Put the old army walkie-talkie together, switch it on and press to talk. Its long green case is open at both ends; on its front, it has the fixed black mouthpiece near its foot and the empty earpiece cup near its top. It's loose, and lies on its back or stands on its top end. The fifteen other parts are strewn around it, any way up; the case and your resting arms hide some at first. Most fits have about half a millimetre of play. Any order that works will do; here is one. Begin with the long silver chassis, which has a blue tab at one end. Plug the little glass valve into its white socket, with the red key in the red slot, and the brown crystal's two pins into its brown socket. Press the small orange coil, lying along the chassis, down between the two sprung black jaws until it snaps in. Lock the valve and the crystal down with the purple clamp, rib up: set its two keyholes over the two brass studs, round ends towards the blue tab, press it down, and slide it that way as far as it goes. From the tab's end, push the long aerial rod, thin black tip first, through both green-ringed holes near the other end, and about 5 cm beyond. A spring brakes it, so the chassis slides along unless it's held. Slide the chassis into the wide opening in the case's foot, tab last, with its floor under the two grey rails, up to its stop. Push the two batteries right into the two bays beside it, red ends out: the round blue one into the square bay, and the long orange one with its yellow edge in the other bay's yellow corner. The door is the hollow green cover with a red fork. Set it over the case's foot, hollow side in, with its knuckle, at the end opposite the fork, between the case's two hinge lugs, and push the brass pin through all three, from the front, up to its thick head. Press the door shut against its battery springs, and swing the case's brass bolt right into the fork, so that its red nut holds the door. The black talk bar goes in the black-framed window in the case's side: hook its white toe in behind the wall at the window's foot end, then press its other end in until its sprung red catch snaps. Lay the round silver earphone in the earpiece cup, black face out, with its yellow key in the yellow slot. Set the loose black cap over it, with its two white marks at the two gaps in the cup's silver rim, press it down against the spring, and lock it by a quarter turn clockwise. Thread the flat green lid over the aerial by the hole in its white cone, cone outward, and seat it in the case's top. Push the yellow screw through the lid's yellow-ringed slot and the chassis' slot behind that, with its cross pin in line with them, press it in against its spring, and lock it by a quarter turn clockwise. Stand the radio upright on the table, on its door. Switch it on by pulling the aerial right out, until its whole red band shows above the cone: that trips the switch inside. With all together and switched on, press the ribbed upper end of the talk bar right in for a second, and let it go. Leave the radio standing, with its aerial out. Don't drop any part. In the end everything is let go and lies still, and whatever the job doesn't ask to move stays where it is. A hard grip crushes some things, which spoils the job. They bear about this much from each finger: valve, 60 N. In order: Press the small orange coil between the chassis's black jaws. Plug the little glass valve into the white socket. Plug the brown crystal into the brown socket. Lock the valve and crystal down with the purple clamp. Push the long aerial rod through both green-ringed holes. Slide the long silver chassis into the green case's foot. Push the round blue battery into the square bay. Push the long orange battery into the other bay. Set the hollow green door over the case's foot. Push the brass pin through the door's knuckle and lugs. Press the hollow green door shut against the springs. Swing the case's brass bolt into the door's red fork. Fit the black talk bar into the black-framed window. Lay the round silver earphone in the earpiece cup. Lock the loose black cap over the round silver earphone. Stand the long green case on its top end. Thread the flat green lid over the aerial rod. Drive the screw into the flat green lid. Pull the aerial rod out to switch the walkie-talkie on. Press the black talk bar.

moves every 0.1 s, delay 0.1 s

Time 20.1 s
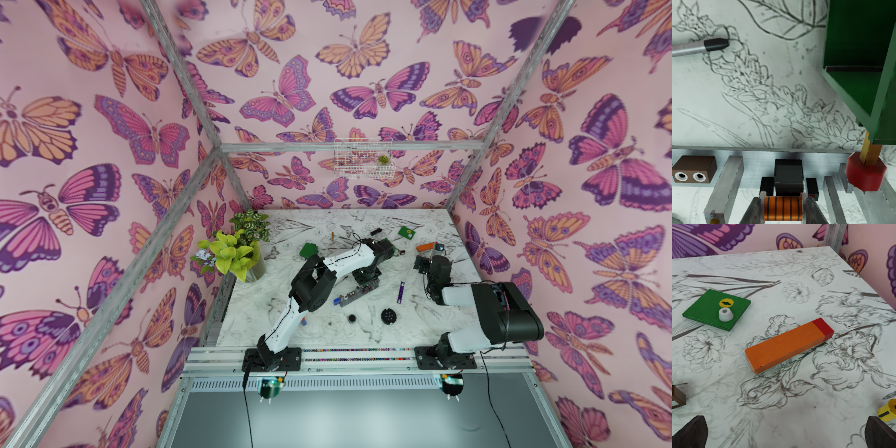C550 R606703374527541587596493474093 L529711347498600498588503548025

L501497501
L501497501
L501497501
L501497501
L503497501
L504498501501501498490
L504498501
L504498501
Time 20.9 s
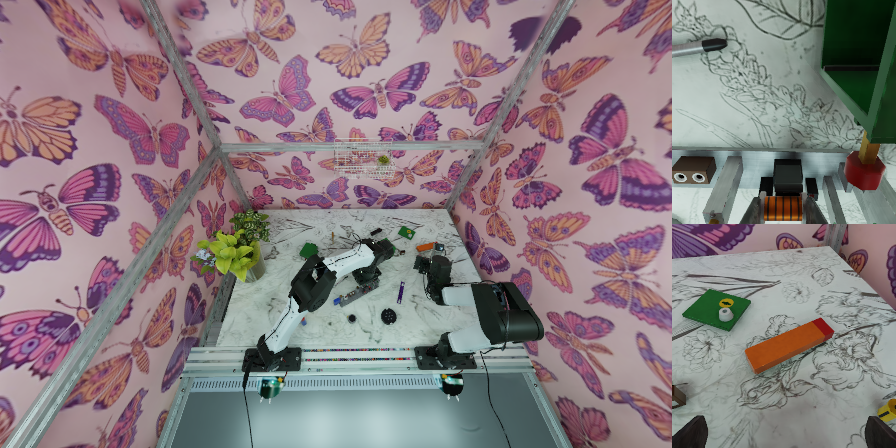C550 R606703374527541587596493474093 L530712347499600499588501547025

L501499499
hold
L500500499
L500501499
L499502499
L499504499
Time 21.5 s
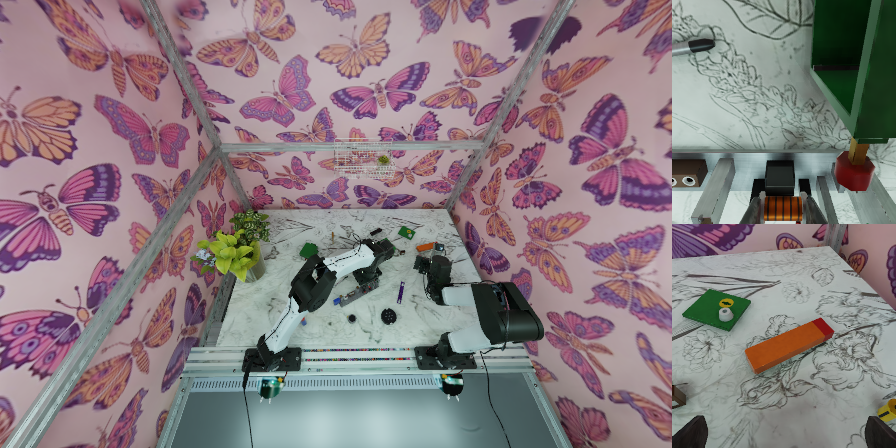C550 R606703374527541587596493474093 L530712347500600500588500547025

L499503499
L499503498
L499503499
L499503499
